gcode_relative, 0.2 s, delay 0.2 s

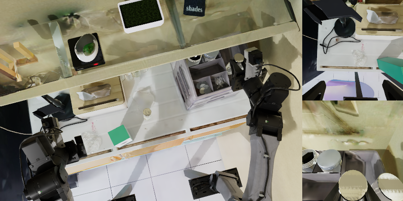R 395 -331 295, 93 5 -37, 5 -100 0, 31. L 271 268 260, 45 2 -89, 3 -100 0, 92. Camera 161 15 1096, 21 -5 -98, -24 -97 0

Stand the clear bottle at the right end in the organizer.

T1 G91 G1 X0.1 Y1.8 Z-4.7 A0.0 B0.6 C0.5 S20.1
